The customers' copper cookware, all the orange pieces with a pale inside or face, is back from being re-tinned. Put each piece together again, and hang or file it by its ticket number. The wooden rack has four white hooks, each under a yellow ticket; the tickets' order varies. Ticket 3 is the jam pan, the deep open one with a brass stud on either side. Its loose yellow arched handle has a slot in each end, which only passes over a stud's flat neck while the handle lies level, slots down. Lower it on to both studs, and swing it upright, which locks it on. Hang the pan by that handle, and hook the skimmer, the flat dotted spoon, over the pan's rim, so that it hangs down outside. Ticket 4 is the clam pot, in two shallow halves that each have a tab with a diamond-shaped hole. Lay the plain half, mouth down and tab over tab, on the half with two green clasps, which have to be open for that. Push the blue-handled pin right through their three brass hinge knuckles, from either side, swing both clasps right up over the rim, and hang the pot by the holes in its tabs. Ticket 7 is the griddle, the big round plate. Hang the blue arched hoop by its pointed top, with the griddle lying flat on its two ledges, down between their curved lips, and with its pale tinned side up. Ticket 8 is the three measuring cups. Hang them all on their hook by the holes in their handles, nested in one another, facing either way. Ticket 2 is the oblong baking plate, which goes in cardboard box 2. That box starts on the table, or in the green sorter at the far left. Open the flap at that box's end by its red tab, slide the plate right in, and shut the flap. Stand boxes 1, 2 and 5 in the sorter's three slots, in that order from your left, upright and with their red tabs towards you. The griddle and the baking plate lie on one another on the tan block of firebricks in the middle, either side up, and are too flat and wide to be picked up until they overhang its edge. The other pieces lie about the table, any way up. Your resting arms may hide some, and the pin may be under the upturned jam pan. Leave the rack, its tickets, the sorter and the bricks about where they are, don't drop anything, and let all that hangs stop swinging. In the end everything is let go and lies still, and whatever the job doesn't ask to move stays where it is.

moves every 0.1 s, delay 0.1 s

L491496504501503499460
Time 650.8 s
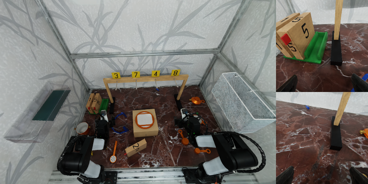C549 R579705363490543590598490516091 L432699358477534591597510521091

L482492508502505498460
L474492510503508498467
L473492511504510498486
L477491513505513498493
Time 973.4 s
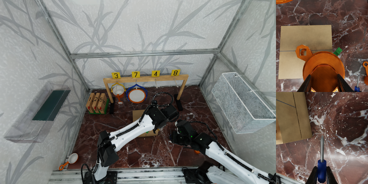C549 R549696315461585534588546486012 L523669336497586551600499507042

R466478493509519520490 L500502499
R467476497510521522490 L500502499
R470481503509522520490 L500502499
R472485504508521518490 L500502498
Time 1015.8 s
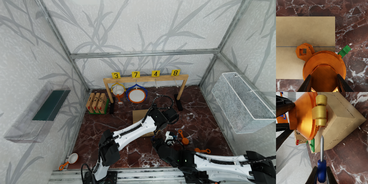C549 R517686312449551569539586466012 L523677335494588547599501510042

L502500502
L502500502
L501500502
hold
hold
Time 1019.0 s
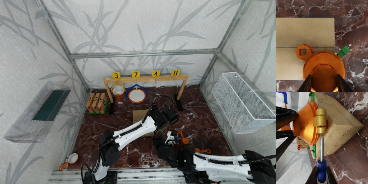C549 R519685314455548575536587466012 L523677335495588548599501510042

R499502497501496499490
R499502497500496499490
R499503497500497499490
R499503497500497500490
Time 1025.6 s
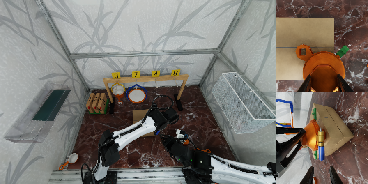C549 R532681314452548573538587468024 L523677335495587548599500510042

R499496500 L500503500
R499496500 L500503500
R499497501 L500503500
L500502500
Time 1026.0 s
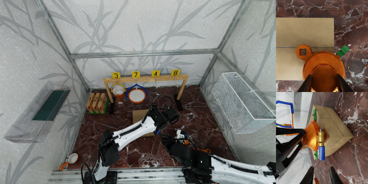C549 R532681314453548574537587467024 L523677335495587548599500510042

L500502500
L500503500
L500503500
L500503500
R512502508502496504475 L500502500
R524504515505493508475 L500502500
R523505513505492507491 L500502500
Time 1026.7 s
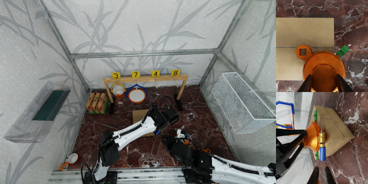C549 R536680317452545576532589468000 L523677335495587548599500510042

R508506508505487506500 L500502500
R493503507506482506500 L500502500
R494503515506483507500 L500502500
R493498519507482508500 L500502500
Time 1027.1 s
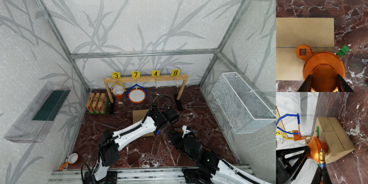C549 R543681324447538575527592472000 L523677335495587548599500510042

R489496521508481509500 L500502500
R488498522509481510500 L500502500
R487503521510481510500 L500502500
R486502521511482510500 L500502500
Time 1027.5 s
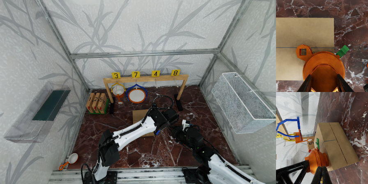C549 R544685334439535571523594474000 L523677335495587548599500510042

R485499520513483511500 L500502500
R486494517514485510500 L500502500
R488489514515487510500 L500502500
R490483507515490508500 L500502500
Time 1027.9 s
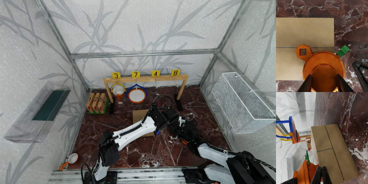C549 R542692342431531565519595475000 L523677335495587548599500510042

R489483505513492506500 L500502499
R488484504512493505500
R489491505509495503500
R490495504507495503500
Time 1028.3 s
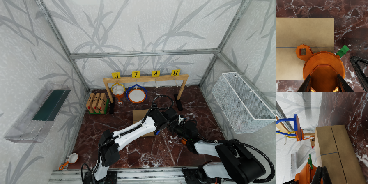C549 R540692345427524564516597482000 L523677335495587548599500510042

R491494503506496502500
R490495502506496502500
R490496501505496502500
R490498500504496502500
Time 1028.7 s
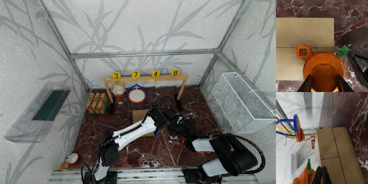C549 R538692347427522564516598484000 L523677335495587548599500510042

R493496499504496502500 L500502500
R494494498504497502500
R495494497504497502500
R495495496503497502500 L500502500
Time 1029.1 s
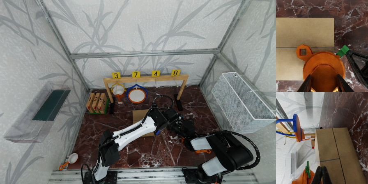C549 R538692348426521564515598486000 L523677335495587548599500510042

R495496496503497501500
R495497495502497501500
R496498496502497501500
R498500496
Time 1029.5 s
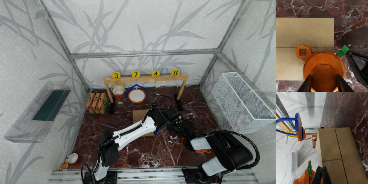C549 R537691347425519564514598488000 L523677335495587548599500510042

R499501497
R500501497
R501502498
R501502498
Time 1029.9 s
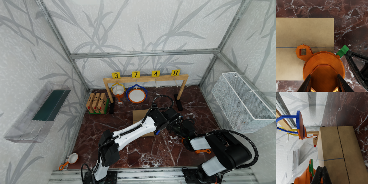C549 R536691347424518563514598489000 L523677335495587548599500510042

R501503498
R501503499
hold
hold
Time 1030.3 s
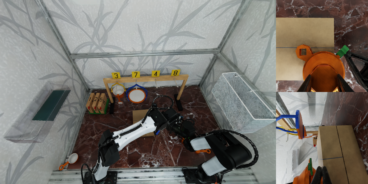C549 R536691346424518562514598488000 L523677335495587548599500510042

hold
R495501504 L500502500
R489503507
R489497509
R491488511
R498480512503502501500
R502478510
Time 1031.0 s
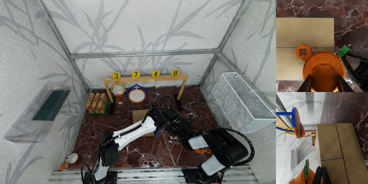C549 R533692347423519561515598488000 L523677335495587548599500510042

R501477507
R499477505
R497481501
R495479500
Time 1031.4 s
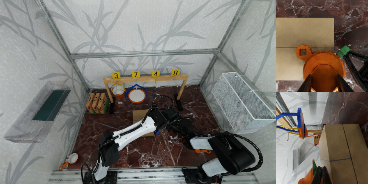C549 R534688347424520561515598487000 L523677335495587548599500510042

R493479499
R492479498
R491481498
R493484500
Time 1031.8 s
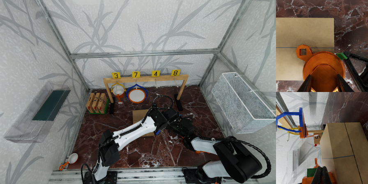C549 R533685346425520563516598488000 L523677335495587548599500510042

R494486501
R494487500 L500502499
R494487501 L500502500
R494487500501498502500
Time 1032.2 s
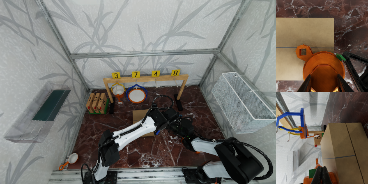C549 R533685346426520564516598488000 L523677335495587548599500510042

R494487500501498502500
R494488500502498502500
R495491499502498502500
R496495498 L500502499
